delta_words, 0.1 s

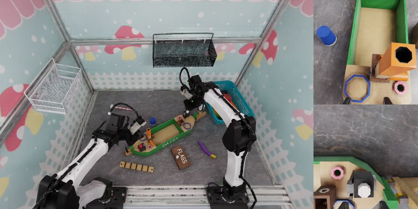R 193 716 556, -14 95 29, 87 -3 50, 29. L -93 729 383, 59 70 39, 56 -1 -83, 30. Camera 886, 0 78 63, 100 0 0

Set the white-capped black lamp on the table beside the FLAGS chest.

R right 4 down 11 near 13 tipnear 4 tipright 1 open 1 L right 0 tipaway 0 close 1
